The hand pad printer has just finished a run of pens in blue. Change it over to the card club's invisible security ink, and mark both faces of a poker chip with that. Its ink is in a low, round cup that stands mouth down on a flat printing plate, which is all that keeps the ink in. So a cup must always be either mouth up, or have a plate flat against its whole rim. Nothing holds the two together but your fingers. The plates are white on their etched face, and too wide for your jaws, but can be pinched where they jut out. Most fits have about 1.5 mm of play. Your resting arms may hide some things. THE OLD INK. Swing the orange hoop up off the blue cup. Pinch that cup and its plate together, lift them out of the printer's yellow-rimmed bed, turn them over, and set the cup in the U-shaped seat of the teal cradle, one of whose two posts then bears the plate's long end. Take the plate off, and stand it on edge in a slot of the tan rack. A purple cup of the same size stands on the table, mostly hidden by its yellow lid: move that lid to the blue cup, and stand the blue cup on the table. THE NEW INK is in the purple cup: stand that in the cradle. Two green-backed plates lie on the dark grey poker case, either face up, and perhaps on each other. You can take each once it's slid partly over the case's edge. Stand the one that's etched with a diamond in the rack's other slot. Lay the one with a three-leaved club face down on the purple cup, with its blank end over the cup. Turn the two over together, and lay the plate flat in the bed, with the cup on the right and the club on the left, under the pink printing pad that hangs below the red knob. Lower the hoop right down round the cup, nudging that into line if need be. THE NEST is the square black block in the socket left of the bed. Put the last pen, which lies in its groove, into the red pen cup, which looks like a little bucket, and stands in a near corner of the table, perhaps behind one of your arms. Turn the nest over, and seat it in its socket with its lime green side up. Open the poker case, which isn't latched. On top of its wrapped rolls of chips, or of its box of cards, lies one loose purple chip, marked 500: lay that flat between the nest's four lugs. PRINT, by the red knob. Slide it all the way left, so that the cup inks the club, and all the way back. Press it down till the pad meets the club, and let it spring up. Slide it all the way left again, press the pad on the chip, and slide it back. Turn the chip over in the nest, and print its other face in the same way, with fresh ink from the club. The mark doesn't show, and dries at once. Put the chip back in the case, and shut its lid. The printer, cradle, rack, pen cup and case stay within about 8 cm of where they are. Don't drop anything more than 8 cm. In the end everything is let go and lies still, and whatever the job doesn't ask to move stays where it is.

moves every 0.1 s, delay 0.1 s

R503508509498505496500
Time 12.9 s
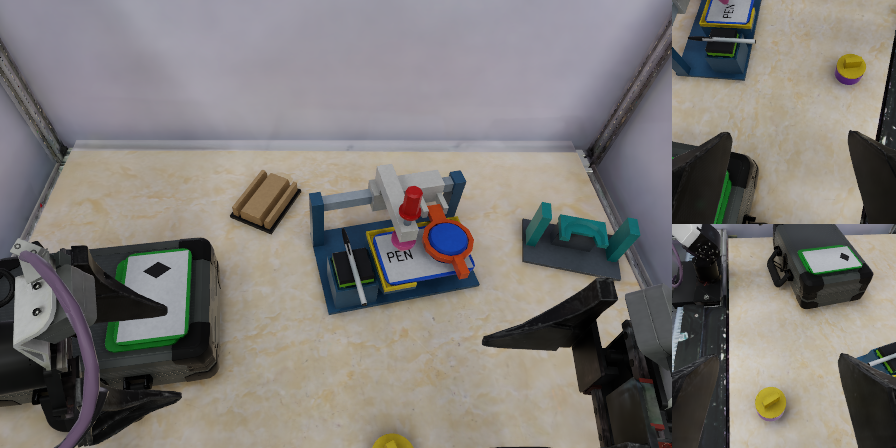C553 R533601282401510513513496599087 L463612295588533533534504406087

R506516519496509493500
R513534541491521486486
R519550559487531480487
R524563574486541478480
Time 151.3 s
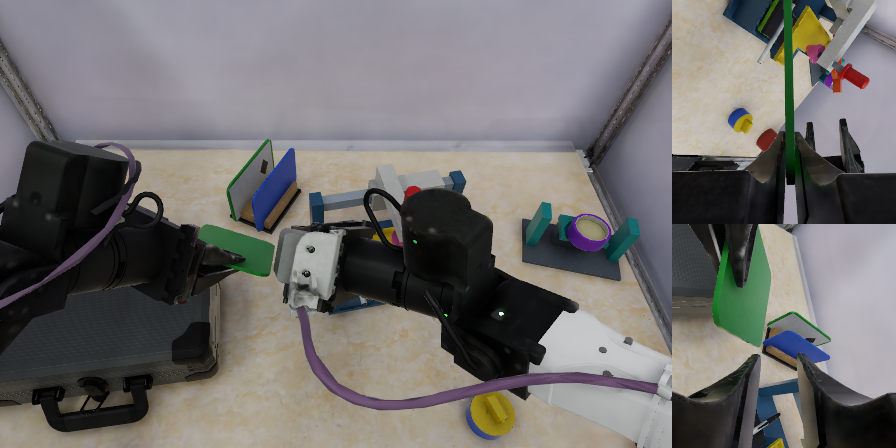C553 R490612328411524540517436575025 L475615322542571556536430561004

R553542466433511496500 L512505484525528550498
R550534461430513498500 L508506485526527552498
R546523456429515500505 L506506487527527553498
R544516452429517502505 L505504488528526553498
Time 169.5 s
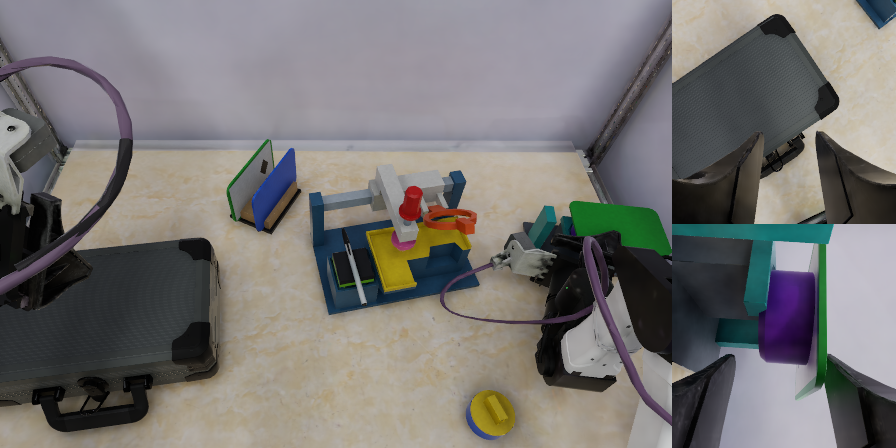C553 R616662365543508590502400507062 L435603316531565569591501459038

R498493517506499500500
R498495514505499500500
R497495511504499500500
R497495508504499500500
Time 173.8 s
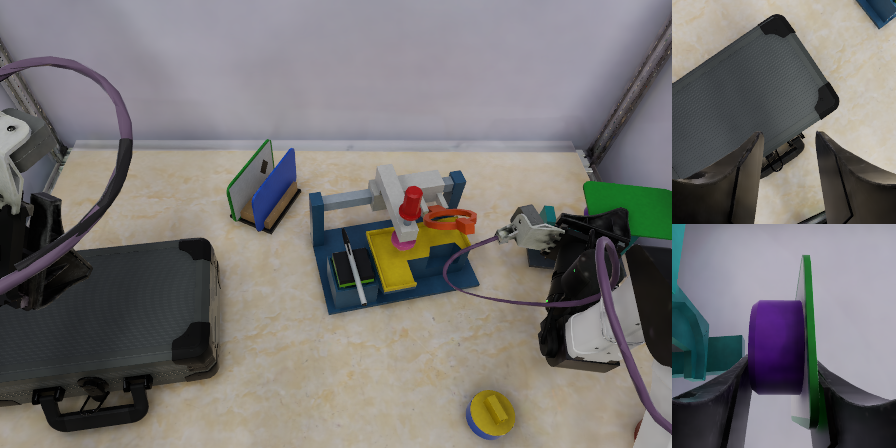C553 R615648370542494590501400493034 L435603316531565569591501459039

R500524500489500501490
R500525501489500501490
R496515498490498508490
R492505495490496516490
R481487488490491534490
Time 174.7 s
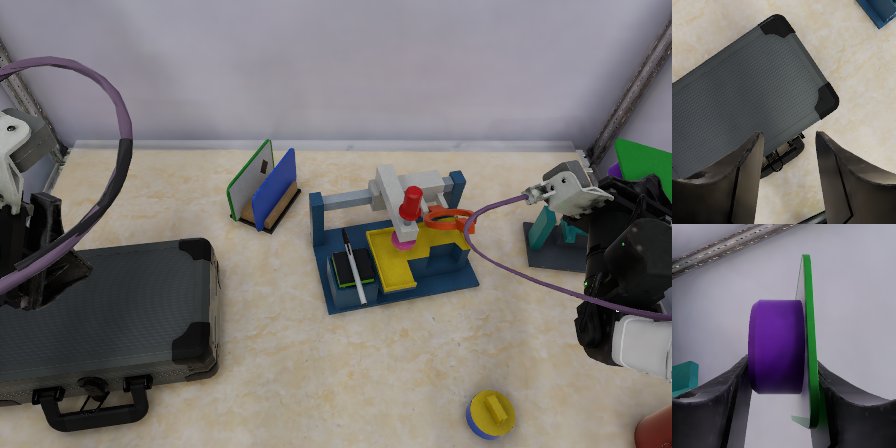C553 R609620364531492595537409481034 L435603316531565569591501459039

R449527468469484594490
R442520458470487603490
R439509449472491610490
R435511443473494614490
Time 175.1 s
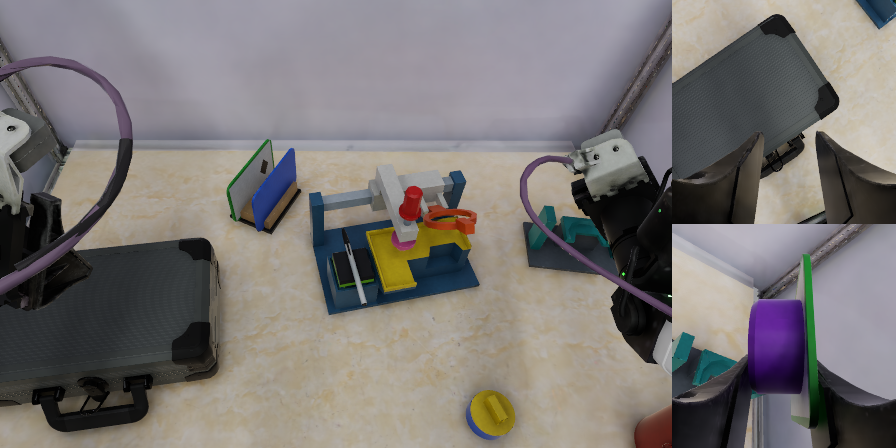C553 R600619362513513598580440498034 L435603316531565569591501459039

R432524441472495614490
R432545444469493610490
R434559449468492606490
R438570452467490601490
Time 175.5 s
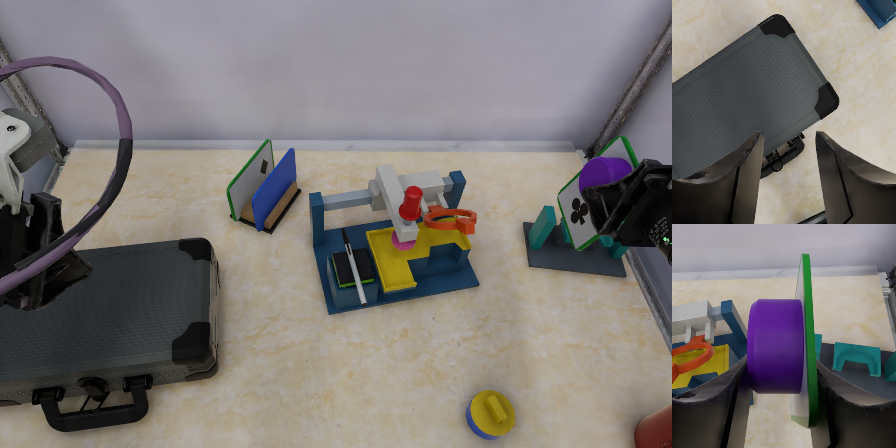C553 R586614350486519597597524510034 L435603316531565569591501459039

R443567456469489596490
R451554466474489585490
R459543476479489574490
R469534492484491554490
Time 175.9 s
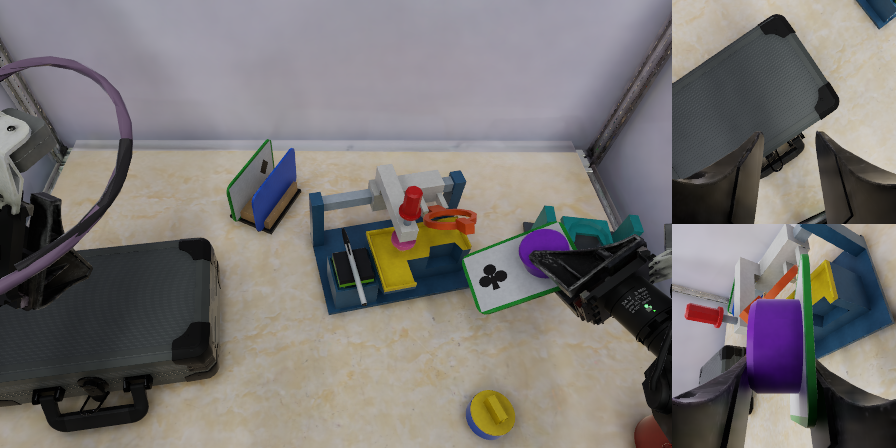C553 R570635337459518589544590502034 L435603316531565569591501459039

R478527502489494537490
R487514508494496520490
R490509508497497511490
R495511504494499507490
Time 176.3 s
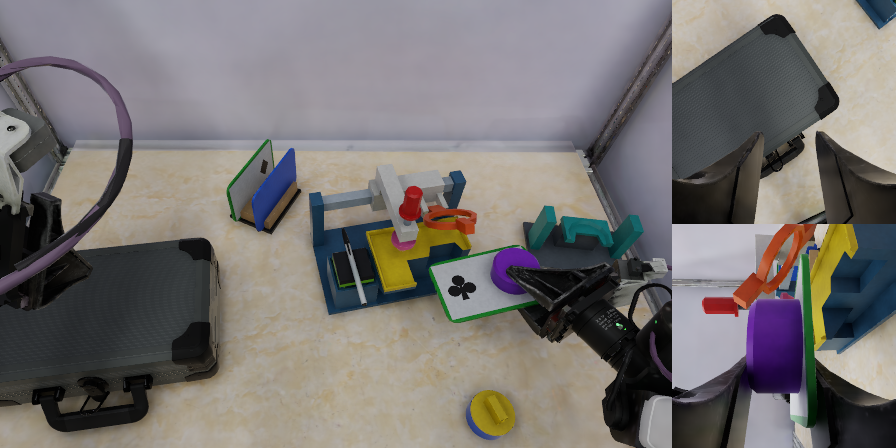C553 R564642337449508586511599498034 L435603316531565569591501459039

R498516502491500506490
R499521502488500505490
R500525501486500505490
R500527501485500505490
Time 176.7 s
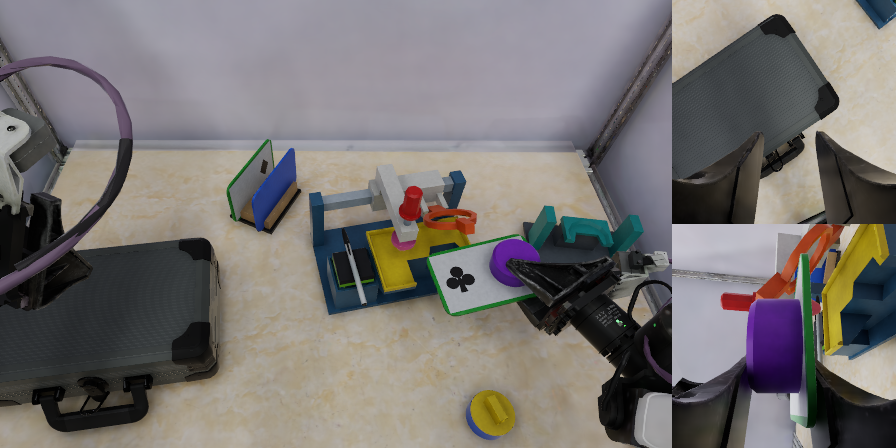C553 R563638337448501585510599505034 L435603316531565569591501459039

R501528501484500505490
R500527501485500505490
R500523501487500504490
R500517500489500503490
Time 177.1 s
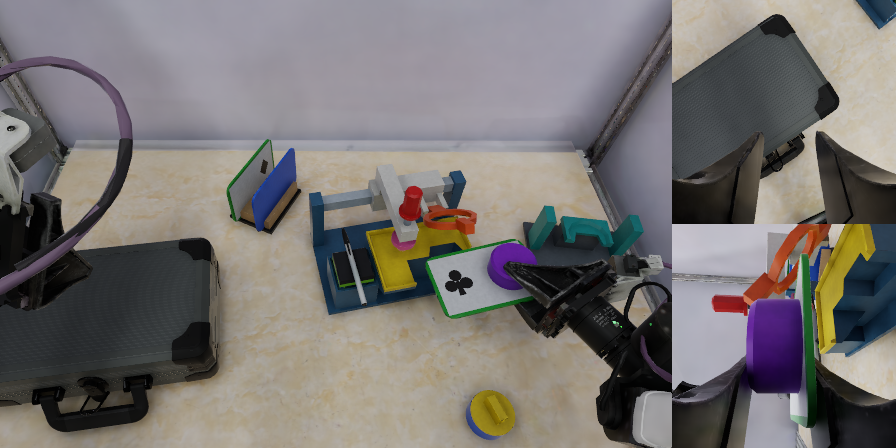C553 R563641337448505585509600500034 L435603316531565569591501459039

R500512500492500503490
R500507500494500502490
R500503501497500501490
R500502501
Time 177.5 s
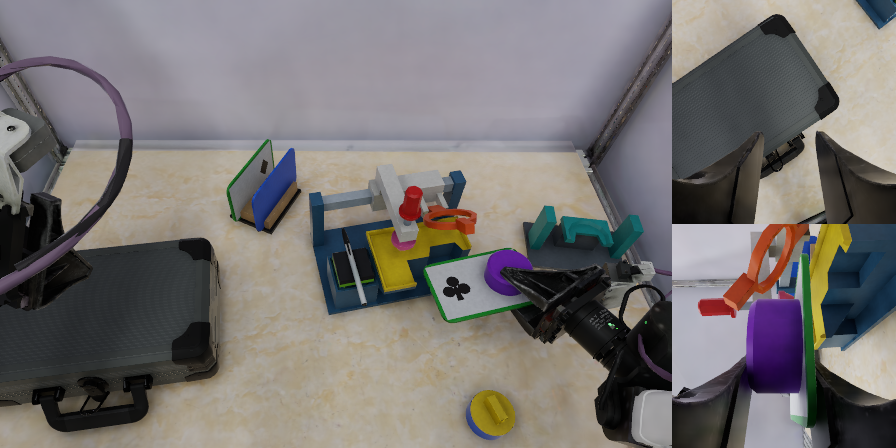C553 R563645337447510585506600493034 L435603316531565569591501459039

hold
R501497502
R501497502
R501497501
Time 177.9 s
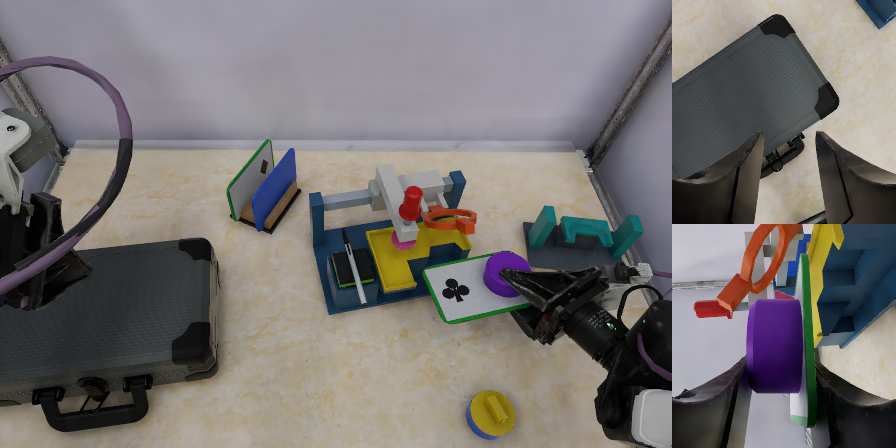C553 R562646337447511584506599491034 L435603316531565569591501459039

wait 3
R499501501
R497503503
R493508508501501500490
R490514512
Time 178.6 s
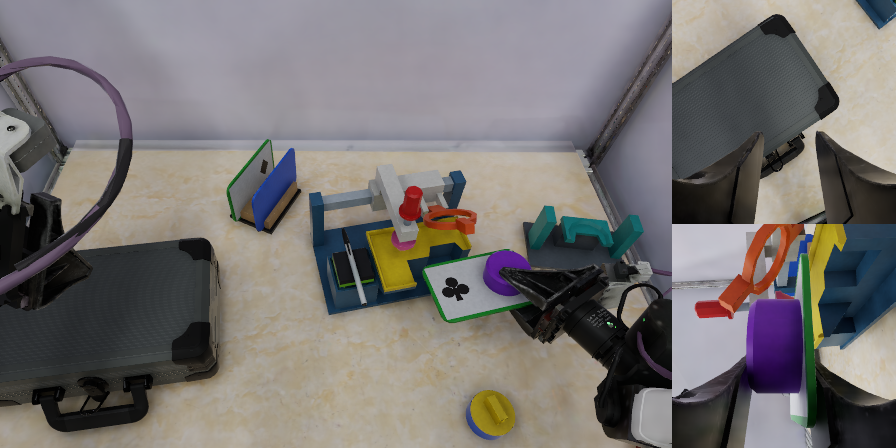C553 R562646338447511584506599491034 L435603316531565569591501459039

R489514516502502501490
R491510518504503500490
R492503520507503500490
R492498521509503500490
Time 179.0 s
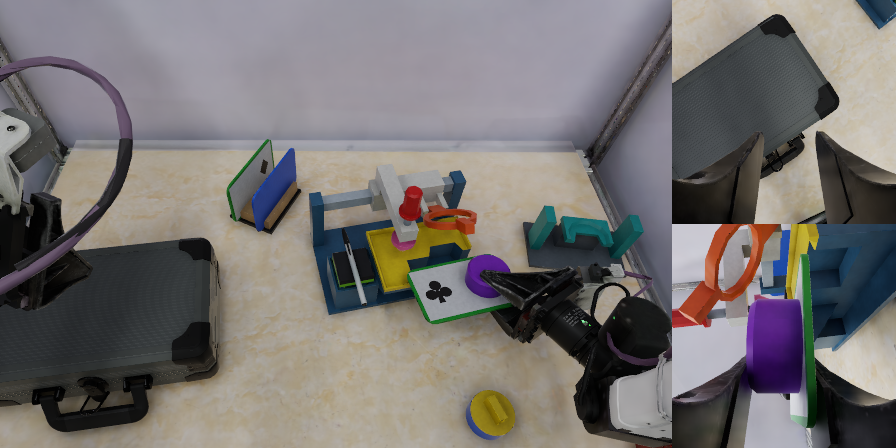C553 R557653341446513583504599487034 L435603316531565569591501459039

R491496521509503501490
R490497520508503501490
R490496519507503501490
R491496519507503501490
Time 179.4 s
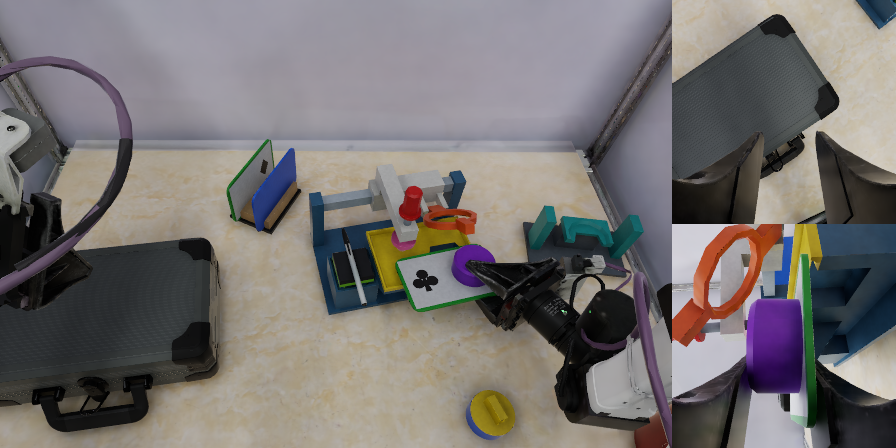C553 R553654346446509584503600492034 L435603316531565569591501459039

R492497519506503501490
R492497519505503501490
R492497517504503501490
R493496515504503501490
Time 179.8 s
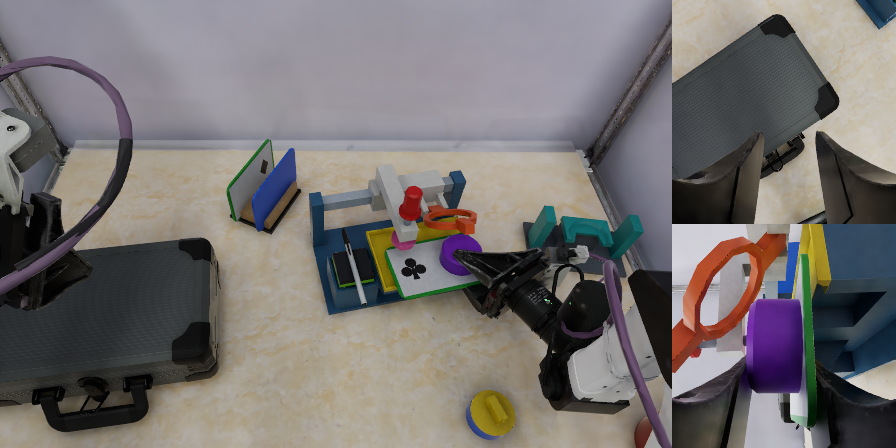C553 R550654352446506584502600495034 L435603316531565569591501459039

R495497512504502501490
R497499510503502501490
R497499509503502501490
R497498509504502500490
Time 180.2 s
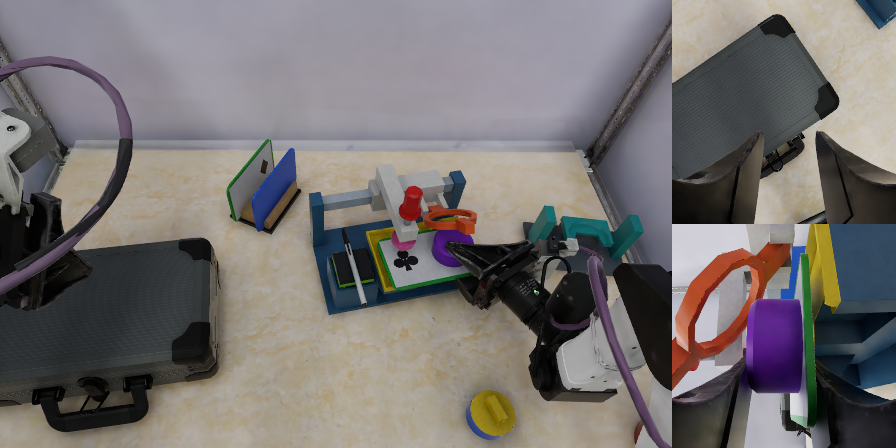C553 R547655355446504584501600496034 L435603316531565569591501459039

R496497508504502500490
R497496508504502500490
R498496507504502500490
R499496505503502500490
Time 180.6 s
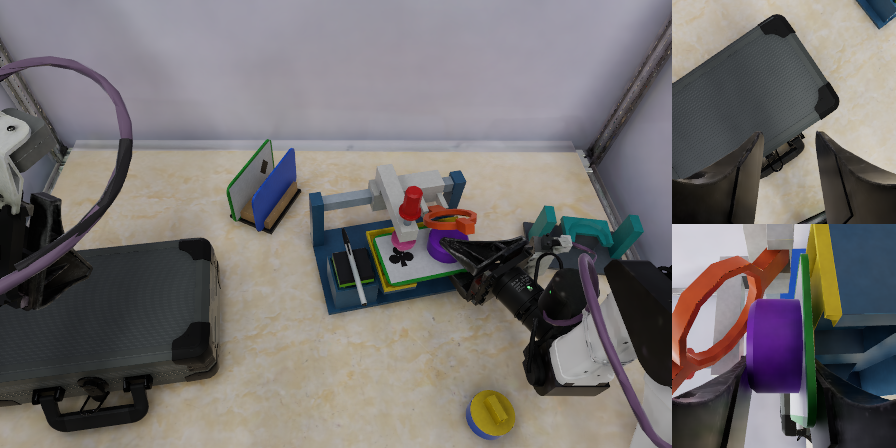C553 R546655357446504584501600496034 L435603316531565569591501459039

R500497504503502500490
R501498502503502500490
R501498502502502500490
R501498501503502500490
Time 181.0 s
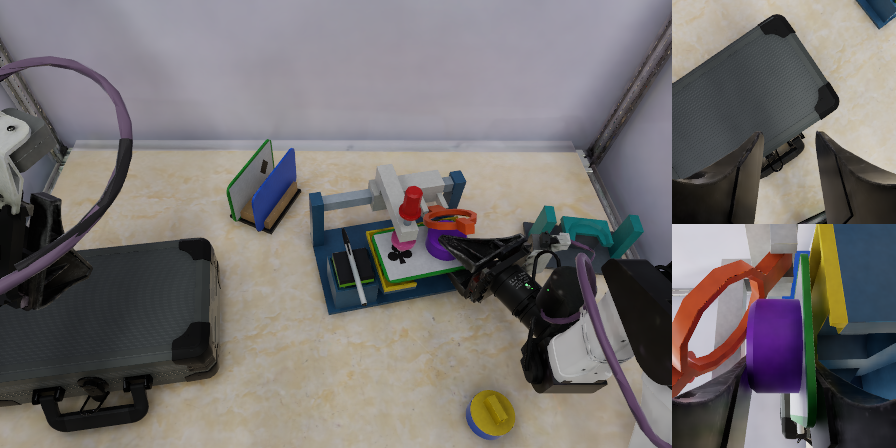C553 R545655358447503584501600497034 L435603316531565569591501459039

R501497501503502500490
R501497501503501500490
R500495501503501500490
R500493500504500500490
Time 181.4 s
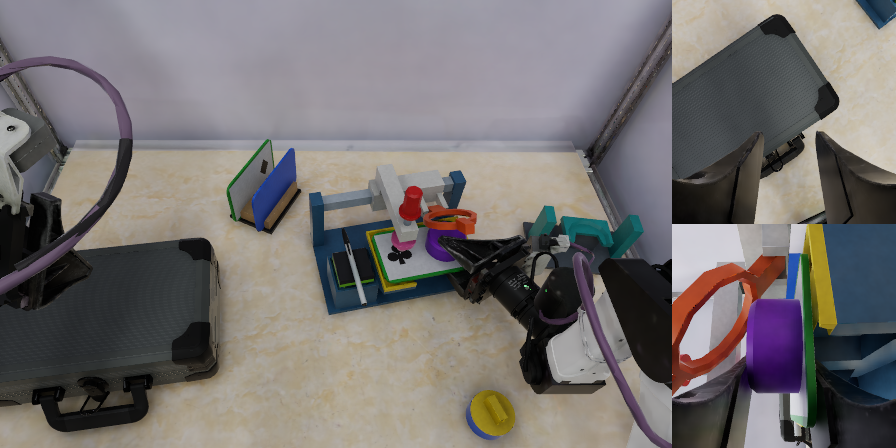C553 R545656358448504585501600496034 L435603316531565569591501459039

R500492500504500500490
R500492500504500500490
R500492500504500500490
R500492500504500500490
R501493500503500500490
R501493501
R501493501502500499490
R502494502
R502494502
R502494502
R502495502
R502496502
R502499501
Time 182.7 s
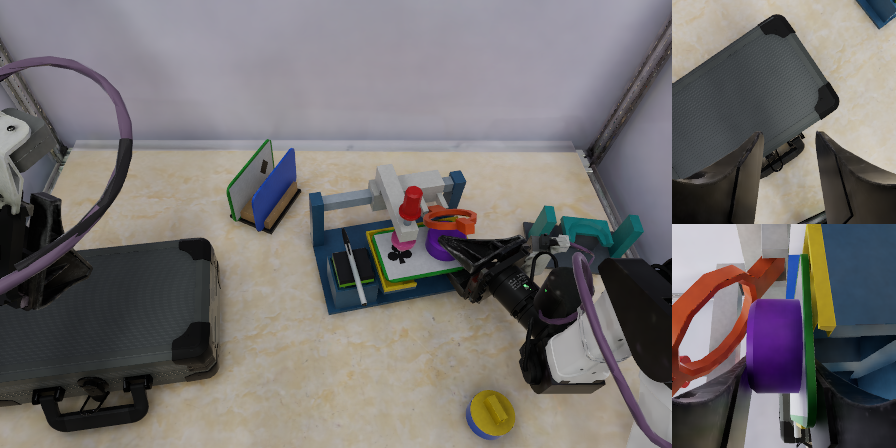C553 R546656359448504585501600496034 L435603316531565569591501459039

R501502500
R501504500
R501506500
R502507500
R502507500
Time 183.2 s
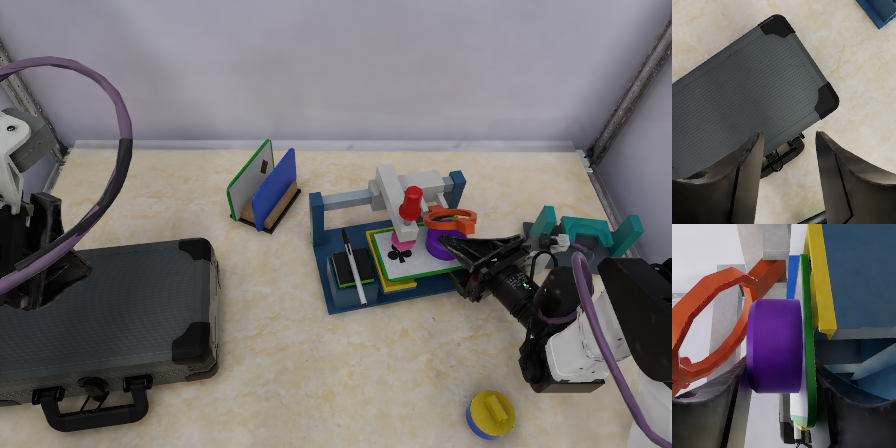C553 R546656359448504585501600496034 L435603316531565569591501459039

R502504500
R501504500
R501504500
R501504500
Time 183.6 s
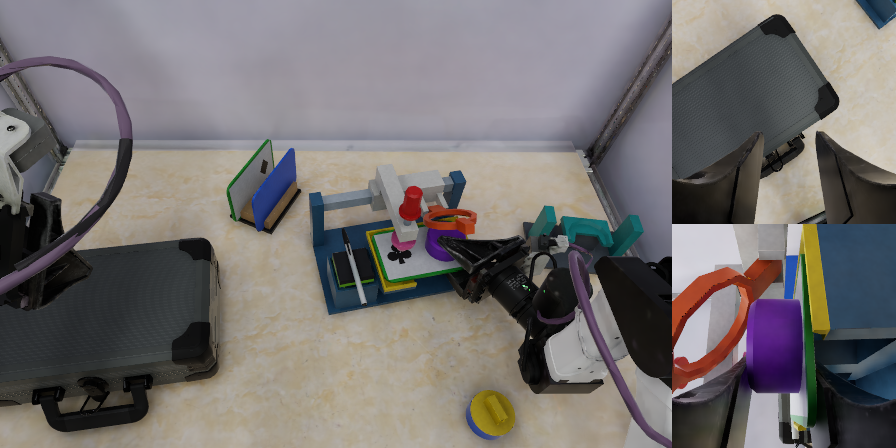C553 R546656359448503585501600497034 L435603316531565569591501459039

R501503500
R501503499
R500503499
R500503499
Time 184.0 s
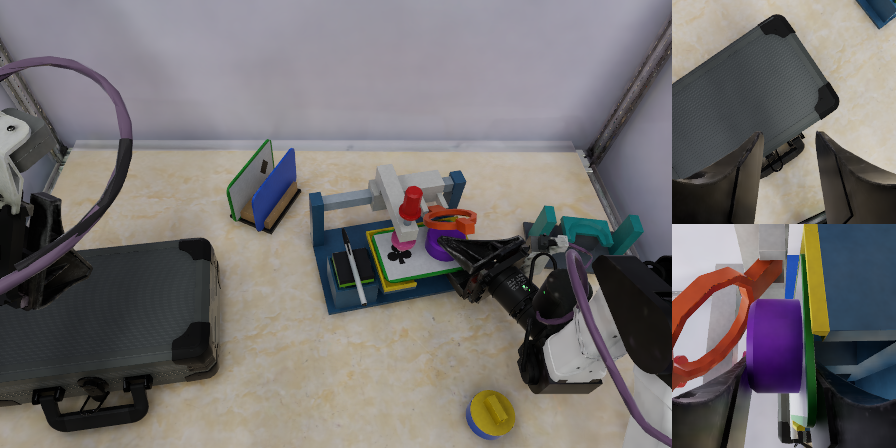C553 R546656359448502585501600498034 L435603316531565569591501459039

R500503499
R500503500
R500503500
R500503499
R500503499
R500503500
R500503499
R501503500
R502503500
R502504499
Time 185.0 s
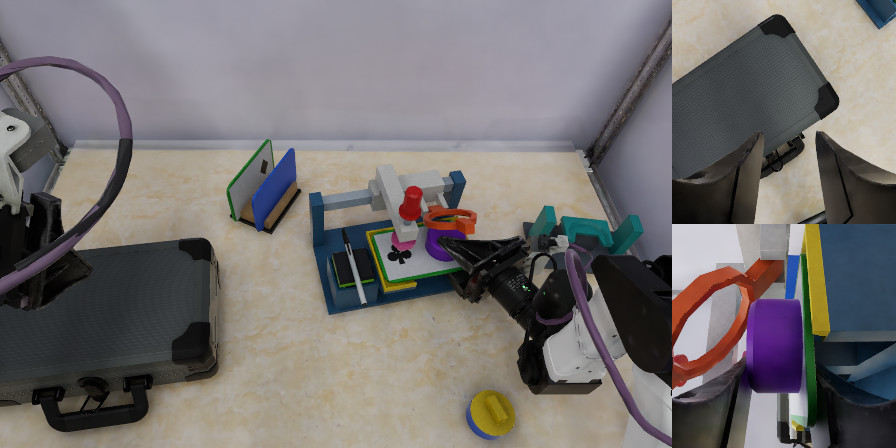C553 R546656359448502585501600499034 L435603316531565569591501459039

R502504499
R502504499
R502504500
R502504500
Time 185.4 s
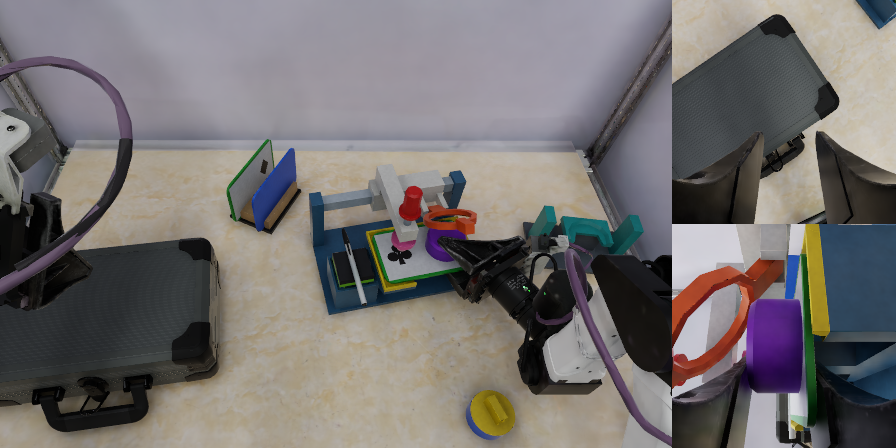C553 R546657359447502585502600499034 L435603316531565569591501459039

R502503500
R501503500
R501502500
R501502500
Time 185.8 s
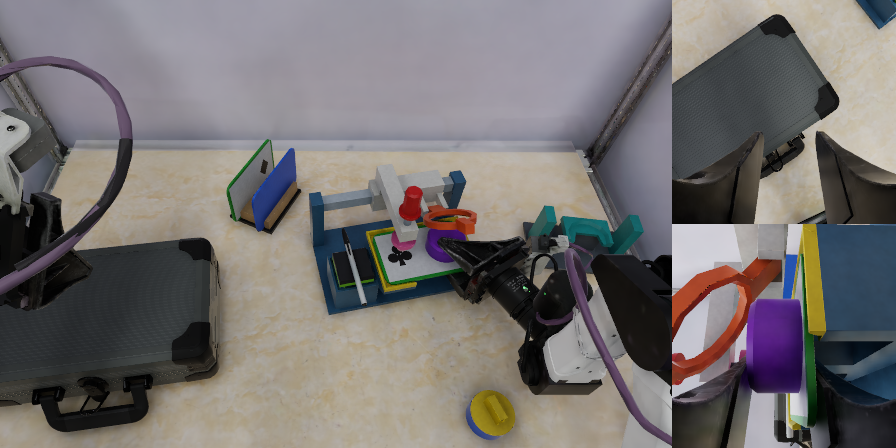C553 R546657359447502585502600499034 L435603316531565569591501459039

R501502500
R501502500
R501502500
R501502500
R501502500
R501502500
hold
R500502500
R500502500498500500540
R500502500498500500540
R500502500498500500538
R499501500498500500505
hold
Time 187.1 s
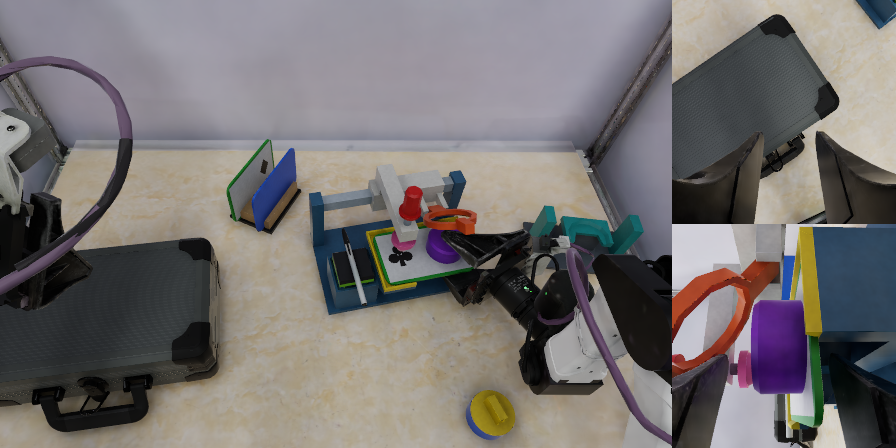C553 R546657359447502585502600499073 L435603316531565569591501459039

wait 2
R502501496
R505500492
R512499482497500499500
R518499473496500499500
R524498463495499498500
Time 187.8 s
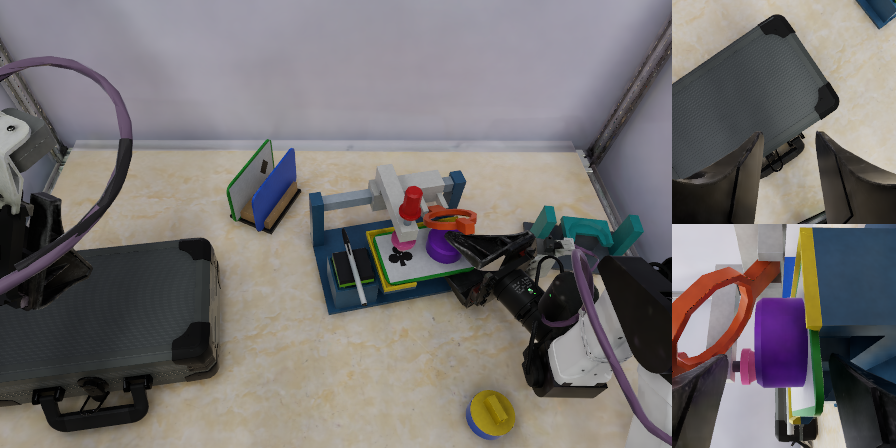C553 R549657357449503586502600498073 L435603316531565569591501459039

R525497459495498497500
R522495457496498492500
R517493458497497487500
R505486467502498471492
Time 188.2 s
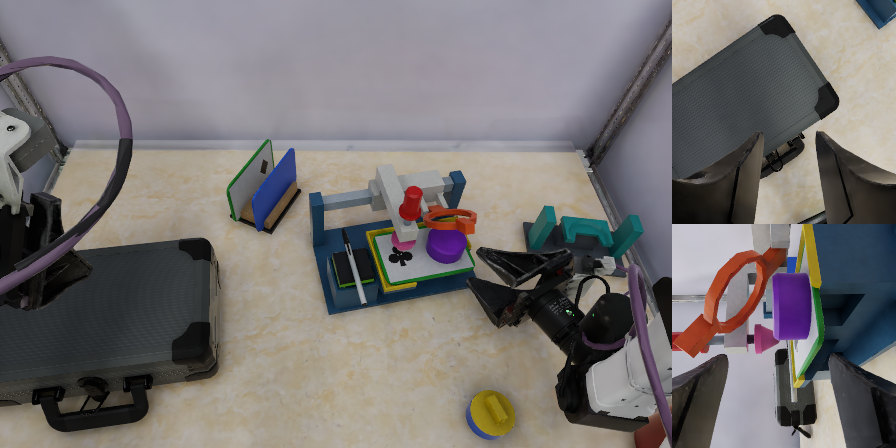C553 R559653347452506587506600496073 L435603316531565569591501459039

R496483476505498458492
R489484484505499445487
R487494488502501437493
R490505494497501432488
